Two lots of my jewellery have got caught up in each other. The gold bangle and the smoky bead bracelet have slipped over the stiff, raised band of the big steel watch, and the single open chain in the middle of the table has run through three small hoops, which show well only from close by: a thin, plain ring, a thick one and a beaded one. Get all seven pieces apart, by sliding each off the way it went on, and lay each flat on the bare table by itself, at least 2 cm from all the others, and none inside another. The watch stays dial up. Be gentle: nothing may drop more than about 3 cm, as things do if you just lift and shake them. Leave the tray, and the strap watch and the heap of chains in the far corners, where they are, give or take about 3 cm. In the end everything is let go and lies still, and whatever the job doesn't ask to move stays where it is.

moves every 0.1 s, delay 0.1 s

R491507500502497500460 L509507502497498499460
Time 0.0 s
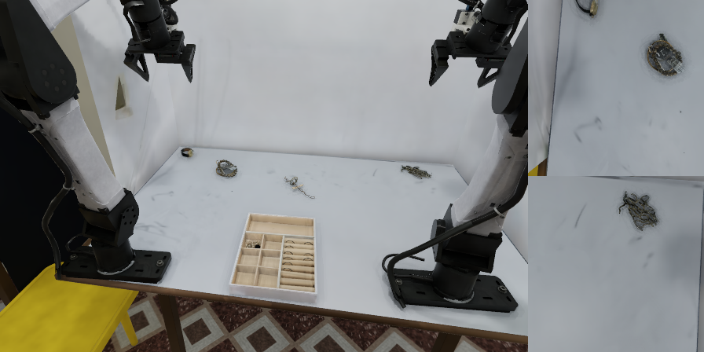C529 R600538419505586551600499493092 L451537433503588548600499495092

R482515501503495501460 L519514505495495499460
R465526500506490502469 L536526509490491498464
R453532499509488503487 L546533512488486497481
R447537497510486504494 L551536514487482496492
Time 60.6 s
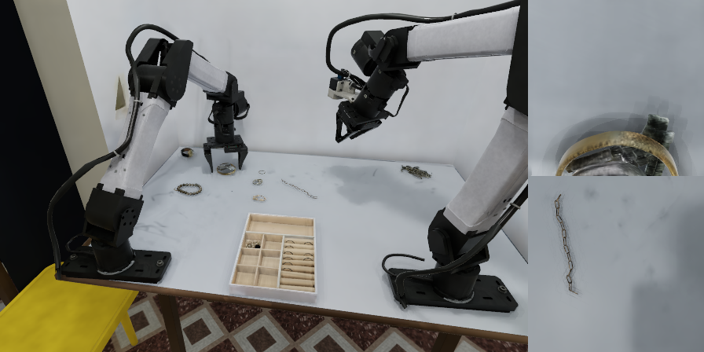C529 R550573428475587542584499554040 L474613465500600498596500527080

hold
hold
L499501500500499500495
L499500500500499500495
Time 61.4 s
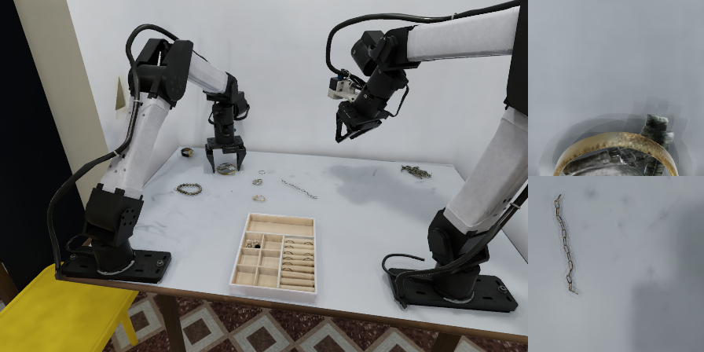C529 R550573428475587542584499554040 L475613465501600497597500526067

L499500500500500501492
L499499501501500501492
L500499501501500501492
L499500500500500501492
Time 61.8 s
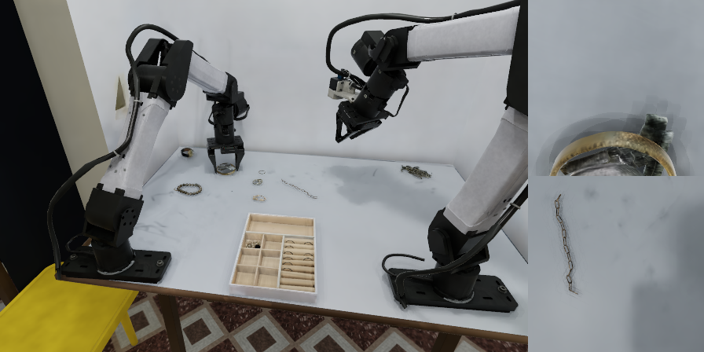C529 R550573428475587542584499554040 L475613465501600497597500526059

L499499500500500501495
L500499500501500500495
L500499501501500500506
L499500500
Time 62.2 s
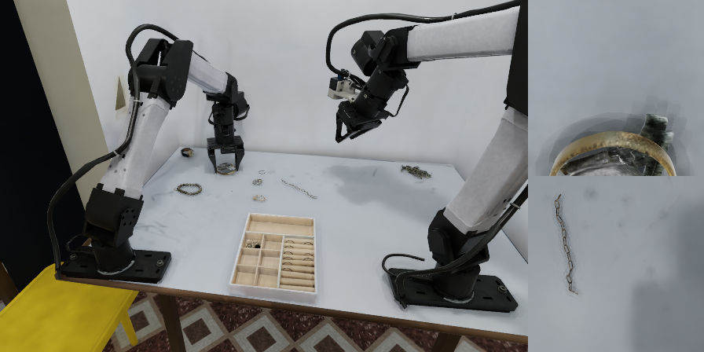C529 R550573428475587542584499554040 L475613465501600497597500526059

L499500500
L499500500
L499496499
L499493499
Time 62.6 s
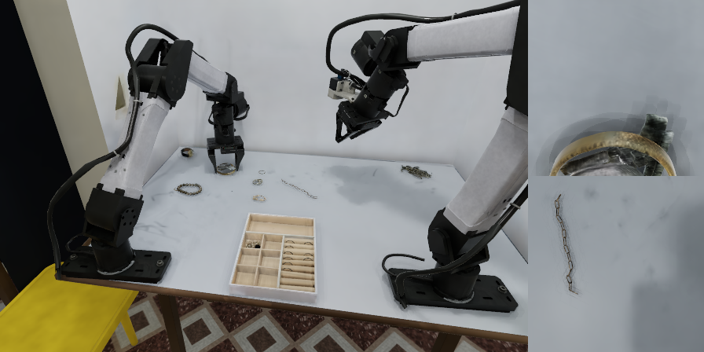C529 R550573428475587542584499554040 L475613465501600497597499526059

L498491499506500502500
L498488499511500503500
L498486500517499506500
L498485500521499508500
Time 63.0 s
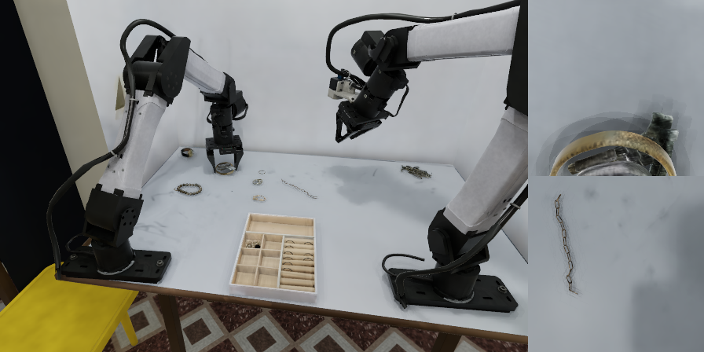C529 R550573428475587542584499554040 L474613465500600507596498527059

L500484499523499508500
L500483498524499508500
L502484494521499507500
L504484491517499506500
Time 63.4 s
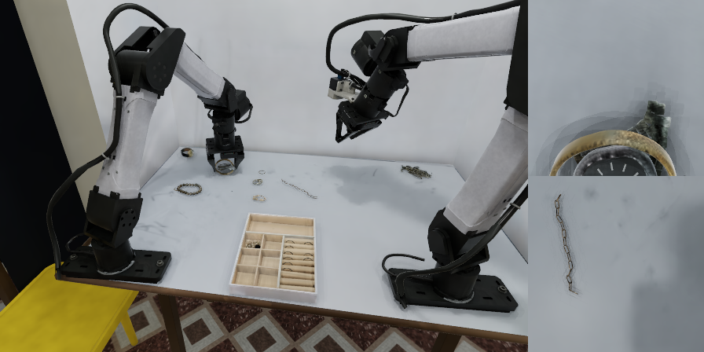C529 R550573428475587542584499554040 L474611464493595531597499526059

L507485486511499504500
L510486484506499501500
L514486483504499499500
L516486482504499498500
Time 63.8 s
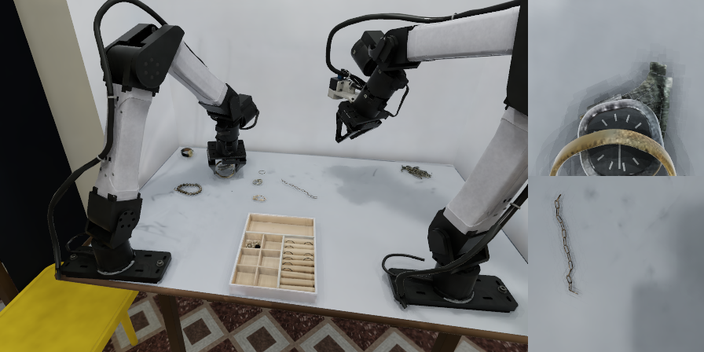C529 R550573428475587542584499554040 L475611459487592537597503526059

L516486479504499498500
L516486477503499498500
L515486477503499497500
L514486476503499497500
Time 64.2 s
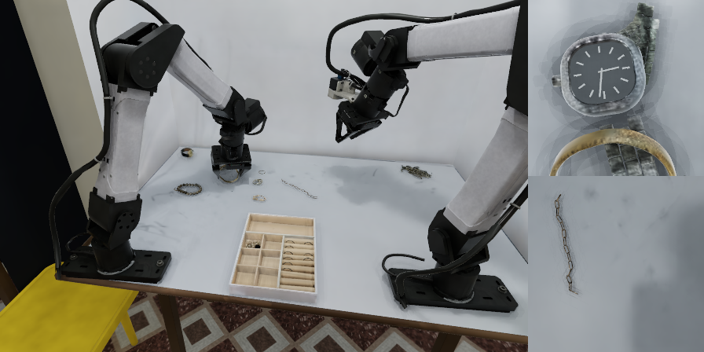C529 R550573428475587542584499554040 L479611451487592538597503525059

L510486473499499496500
L508487471494499496500
L505489473488499493500
L505490475483499490500
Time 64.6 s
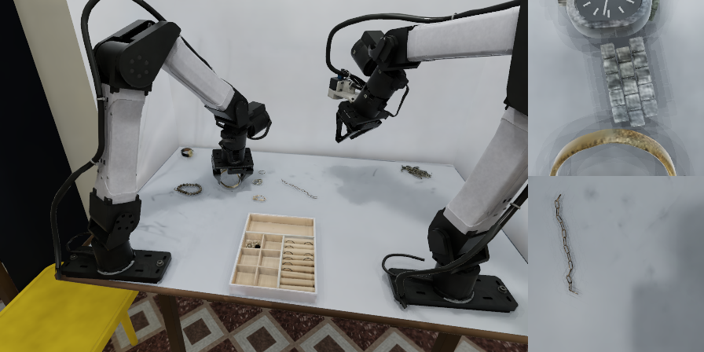C529 R550573428475587542584499554040 L479611442486594532596505526059

L505490477480499488500
L507488482481499487500
L512485492488500487500
L515487496490501488500
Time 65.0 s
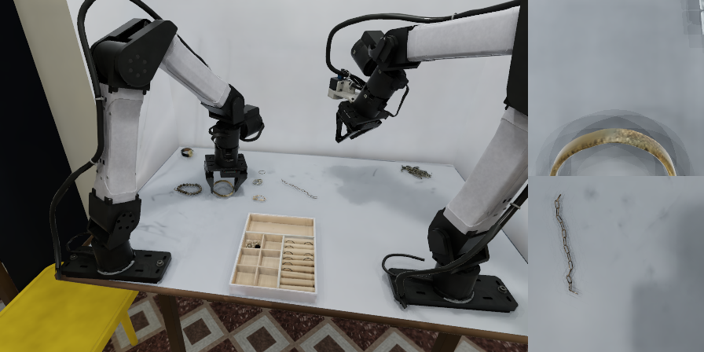C529 R550573428475587542584499554040 L476612433490599510596507528059

L513490496491502489500
L511492497491502490500
L510494498493502492500
L511496501495502494500
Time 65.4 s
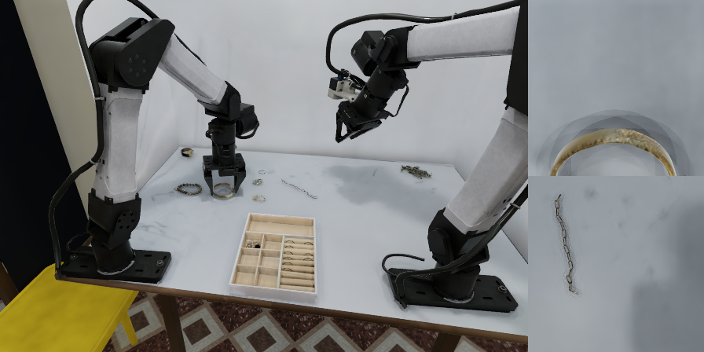C529 R550573428475587542584499554040 L477612431496600501596503529059

L511499503498502495500
L509501504499502496500
L508501504499502496500
L507500503499502496500
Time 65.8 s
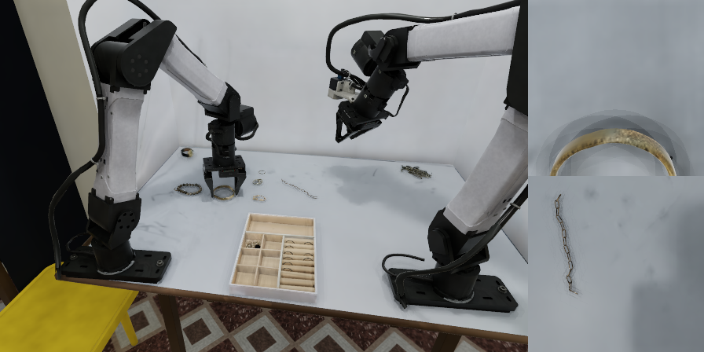C529 R550573428475587542584499554040 L477613431498600499596503528059

L506499502499502497500
L506499502499502497500
L506499501499502497500
L506499501499501497500
L506499501499501497500
L505499501
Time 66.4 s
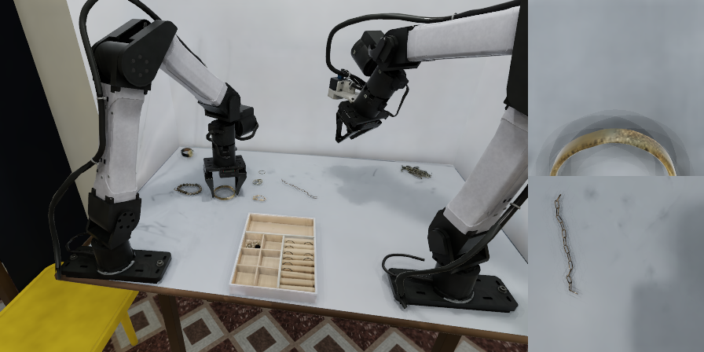C529 R550573428475587542584499554040 L478613431498600499596502528059

L504499502
L504499502
L503499502
L502499502
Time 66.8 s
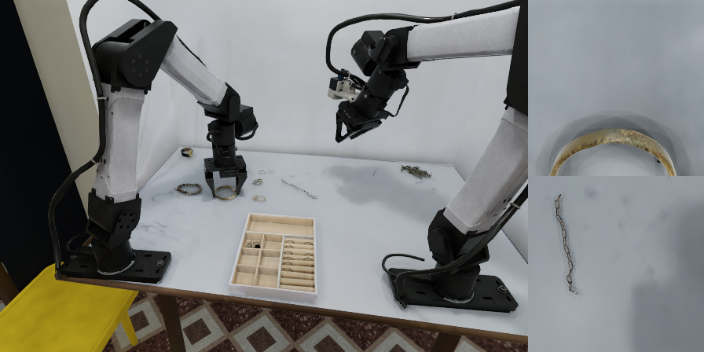C529 R550573428475587542584499554040 L478613431500600498596500527059

L502499502
L501499502
hold
hold
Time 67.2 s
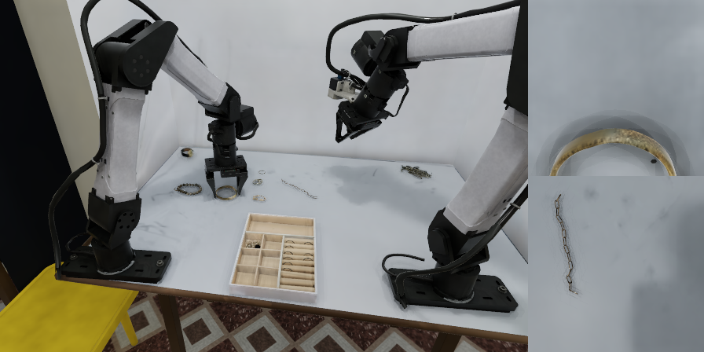C529 R550573428475587542584499554040 L479613431501600498596500527059

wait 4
L500499500500500500534
L501499500500500500534
L500499500500500500517
hold
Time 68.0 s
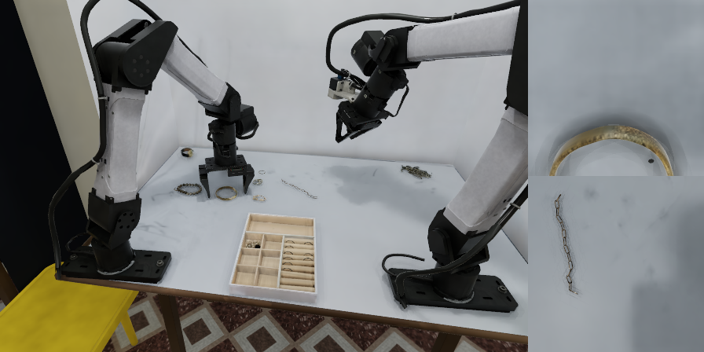C529 R550573428475587542584499554040 L479613431501600498596500527091

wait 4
L501495501
L502491502
L503487503
L501485502
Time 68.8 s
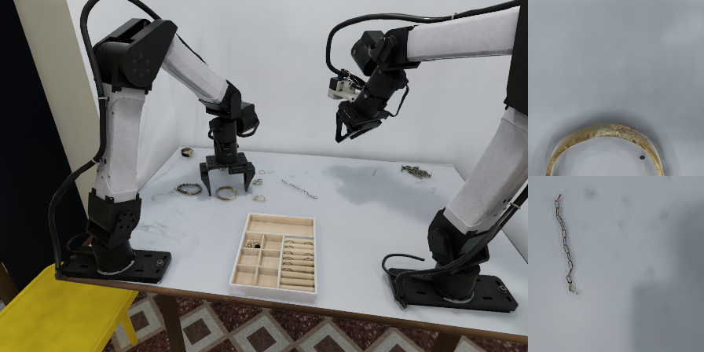C529 R550573428475587542584499554040 L480611432501600498596499527091

L501479501501501500500
L501472502
L501457504508505500500
L502443506514509499500
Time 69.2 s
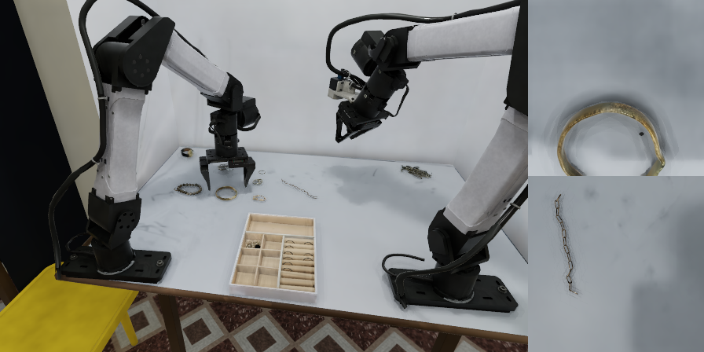C529 R550573428475587542584499554040 L479605432499600496596502526091

L501433508519512499500
L501430508520513500500
L499433506520514502500
L497435506520514503500
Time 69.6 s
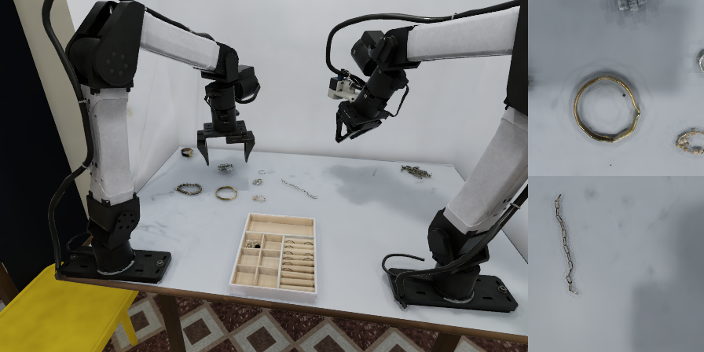C529 R550573428475587542584499554040 L480585434501599513599497515091

L496434506520514503500
L496433506520514503500
L496439505519513502500
L496445503517512503500
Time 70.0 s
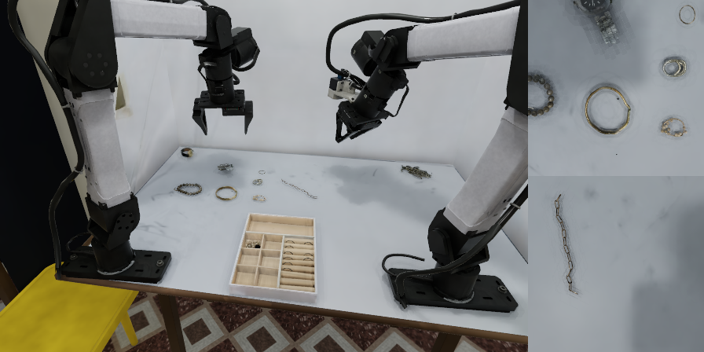C529 R550573428475587542584499554040 L481566435503595530600496501091

L495458501513509503500
L496467501511507503500
L496479499507505502500
L496485498505503502500
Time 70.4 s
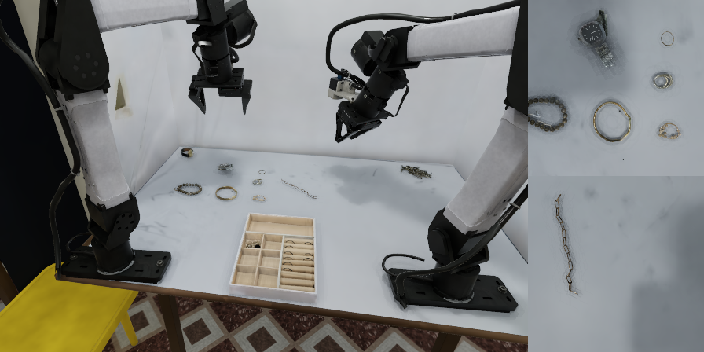C529 R550573428475587542584499554040 L480556436504592538600498494091

L496488497504502501500
L497489497504501501500
L497490497504501500500
L497490497504501500500
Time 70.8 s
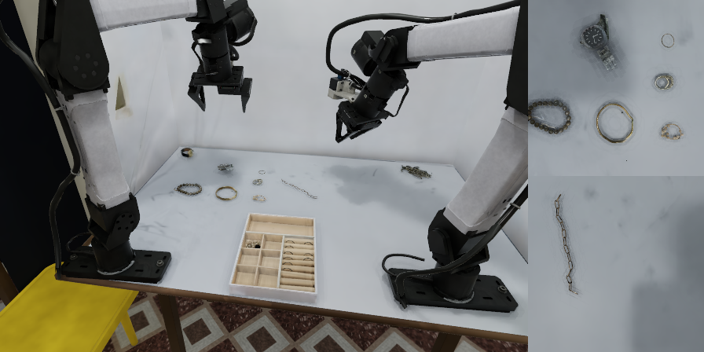C529 R550573428475587542584499554040 L480556436504592539600499493091

L497491498503501500500
L498495498
hold
hold
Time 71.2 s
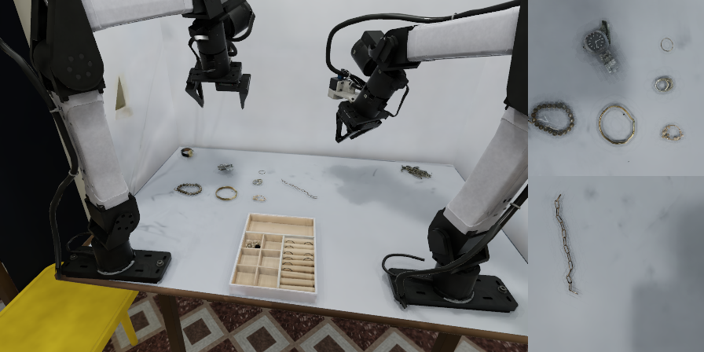C529 R550573428475587542584499554040 L480553435504591541600499492091

hold
hold
hold
hold
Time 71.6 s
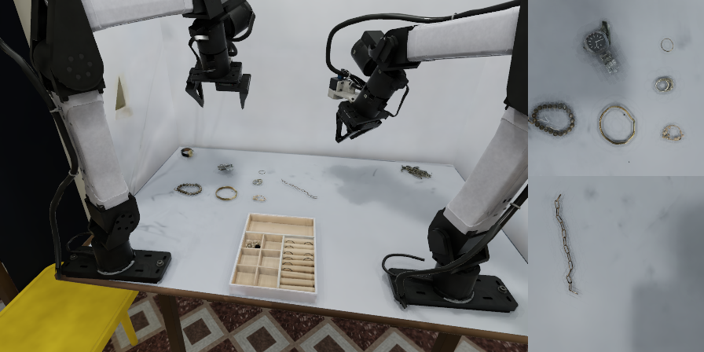C529 R550573428475587542584499554040 L480553435504591541600499492091

hold
hold
hold
hold
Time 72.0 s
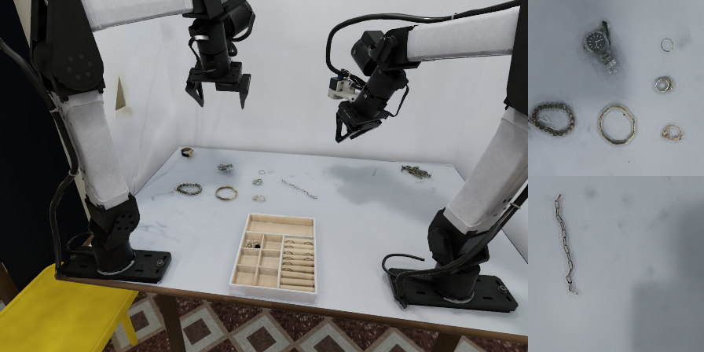C529 R550573428475587542584499554040 L480553435504591541600499492091

hold
hold
hold
hold
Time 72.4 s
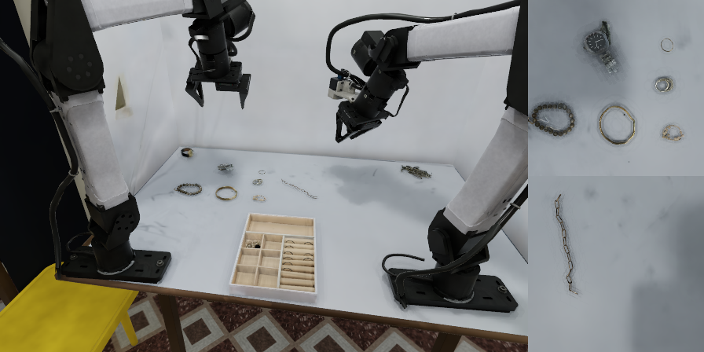C529 R550573428475587542584499554040 L480553435504591541600499492091

done
